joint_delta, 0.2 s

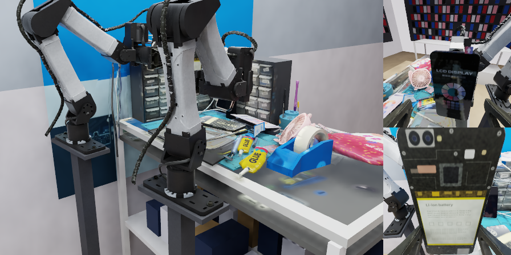R joints 9 83 29 49 -80 -1, 253 -19 208, 1 100 -2, 100 -2 -6, 72. L joints -6 68 31 32 75 1, 256 42 258, 17 -99 -2, -98 -17 5, 93. Camera -499 -768 405, 67 68 -31, 71 -70 0

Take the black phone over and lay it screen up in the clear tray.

R499504501540493514489 L486523501547518498500
